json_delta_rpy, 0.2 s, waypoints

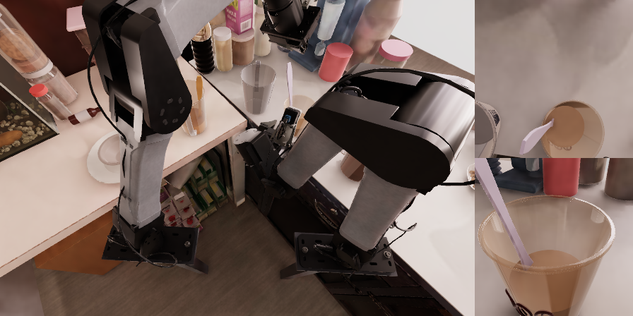R 301 -113 75, 88 -44 -20, -44 -90 1, 91. L 396 -104 255, 33 -42 -84, -60 -78 15, 27. Camera -83 3 553, 52 4 -86, 5 -100 -2

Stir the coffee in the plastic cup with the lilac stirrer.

{"right": {"position": {"x": -9.9, "y": 9.2, "z": 11.1}, "rotation": {"roll": 2.0, "pitch": -1.9, "yaw": -0.5}, "grip": 1.00}, "left": {"position": {"x": -5.9, "y": 7.8, "z": 24.2}, "rotation": {"roll": -0.8, "pitch": -1.0, "yaw": 0.5}, "grip": 0.30}}
